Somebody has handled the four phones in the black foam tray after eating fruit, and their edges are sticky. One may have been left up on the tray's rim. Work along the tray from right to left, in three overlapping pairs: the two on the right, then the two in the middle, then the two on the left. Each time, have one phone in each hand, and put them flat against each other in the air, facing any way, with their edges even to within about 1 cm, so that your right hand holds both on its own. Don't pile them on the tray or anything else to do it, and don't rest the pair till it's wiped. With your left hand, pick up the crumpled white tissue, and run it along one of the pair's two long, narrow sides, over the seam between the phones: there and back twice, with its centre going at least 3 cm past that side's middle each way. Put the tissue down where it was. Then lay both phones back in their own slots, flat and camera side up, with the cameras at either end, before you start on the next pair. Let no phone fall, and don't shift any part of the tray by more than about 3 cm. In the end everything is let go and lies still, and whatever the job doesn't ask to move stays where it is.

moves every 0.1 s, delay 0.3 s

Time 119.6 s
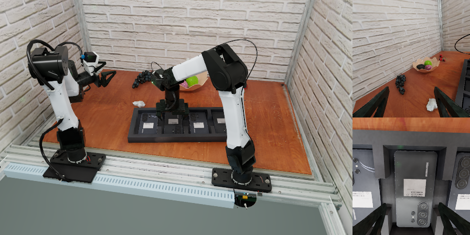C537 R496667470499597525600500505087 L427620506573490568568524431076

hold
hold
hold
hold
hold
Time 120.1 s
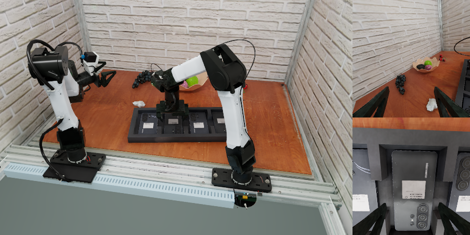C537 R497668471500597525600499505087 L427620506573490568568524431076

R500505502500501500505
R500510505500502501505
R501513505500503500500
R502514504499503500500
R500511502
R499509501
R499505500
R499503500
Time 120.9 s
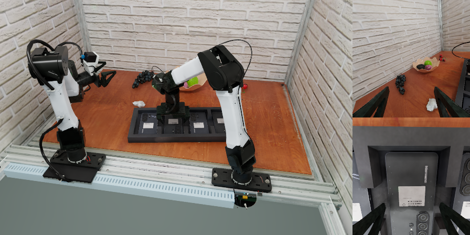C537 R498673472501597524600498502092 L427620506573490568568524431076

hold
hold
R499501500500500501460 L500500500500500500516
R499501500500500501460 L500500500500500500516
R500501499500500500460 L500500500500500500508
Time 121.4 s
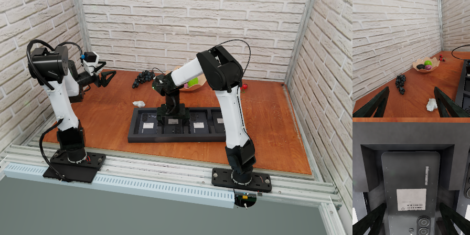C537 R498674472501597524600498502092 L427620506573490568568524431076

R500501499500500500460
R500501499500500500460
hold
hold
hold
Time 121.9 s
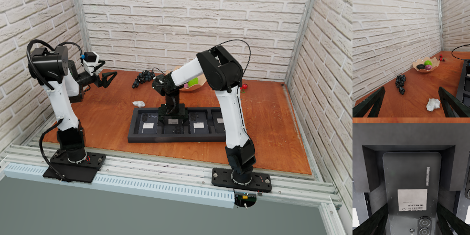C537 R497674472501597524600499502078 L427620506573490568568524431091

R500500500
R501498501
R502494502499500499490
R503489502
R505479501497500498490
R507469499496500497490
R503454503497490498490
R499443506498479499490
R498440509500464502490 L512500495500504500500
R499439509500453504490 L523500491500508500500
R500440507502445505490 L545500479500517500500
R500439505504441506490 L560500469500524501500
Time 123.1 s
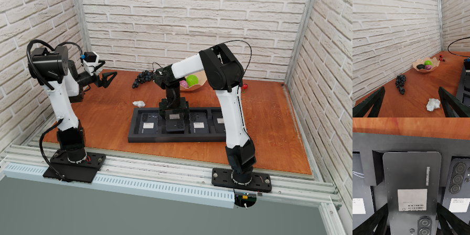C537 R499665474502598519599495514078 L427620506573490568568524430091

R500439501507439507490 L569501457500528501500
R500439500509438508490 L570501449500530500500
R500438499512438509490 L565500443500530500500
R500437499514438509490 L560499440500530500500
R499436497517438510490 L553500451499523500500
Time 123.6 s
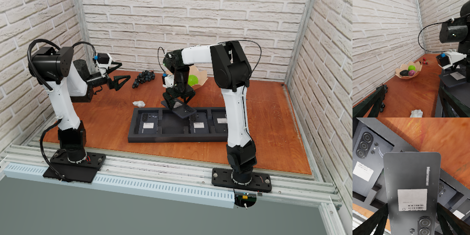C537 R503652477489598515572498569078 L451621495590490542543524413091

R499435495520439510490 L548500462498516500500
R501434494521446510490 L537498476499510500500
R503434495521453510490 L529496488499505500500
R499445495517467510490 L516495499
R495458493512478509490 L507496505
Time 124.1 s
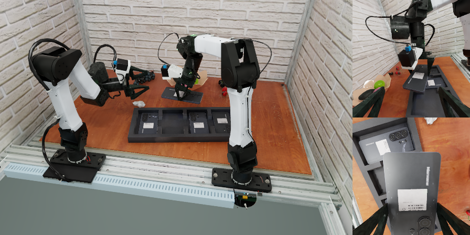C537 R508638479473595514515490598078 L475621475599491508511524403091

R491468490507486507490 L502499506
R490472491505491507490 L501499505
R490472492505493507490 L501499504
R490471494505494507490 L501499504
R491473495505496507490 L501498503
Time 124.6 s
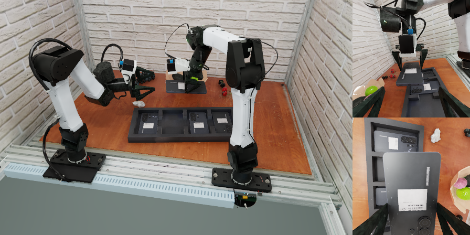C537 R510632480467593515492481598078 L478620474599490507509524403091

R493480496504497505490 L501498502
R496491496501499503490
R498500499
R499504501
R500504502
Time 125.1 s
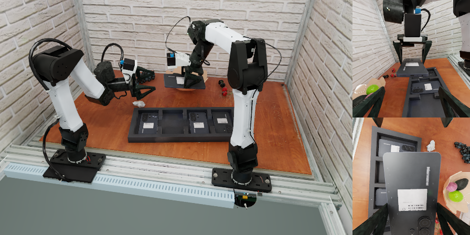C537 R508623478459590518489475596078 L478620475599491509511523403091

R500504503
R500504502
R500504502
R500504502
R500504502
R500504502
R500503502
R500502502
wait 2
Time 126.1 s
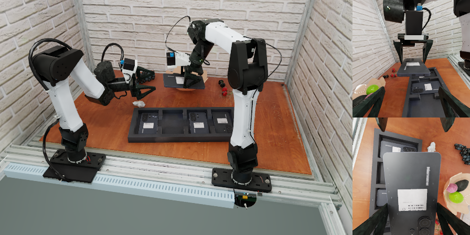C537 R508624478459590517489477597078 L479620475599491509511523403091

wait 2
L507502501499499499500
L514504502498498499500
L516505502
L514508503498498499500
L509507506
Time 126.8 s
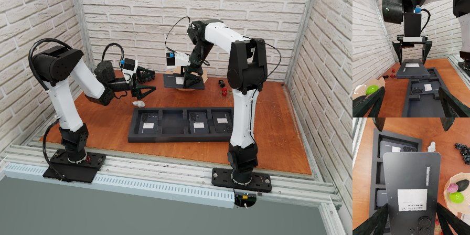C537 R508624478459590517489477597078 L480620474599490508510524403091

L506506506
L509504508
L514504508
L519506508
L521508508
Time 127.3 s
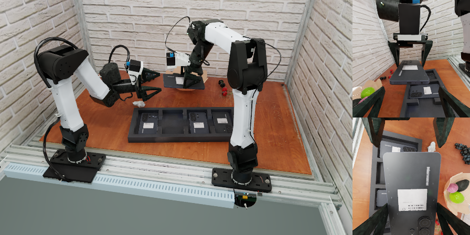C537 R508624478459590517489477597078 L485621474599490508510522403091

L521509507
L521510507
L514508506
L507507506
L501506506
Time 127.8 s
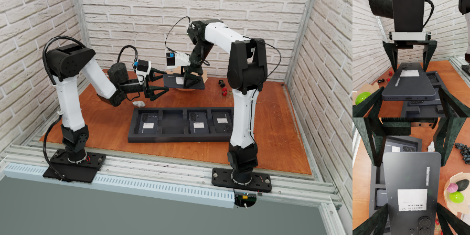C537 R508624478460590517489477597078 L493622475599489507509522403091

L500507505
L500507504
L500507504
L500506503
L500503502
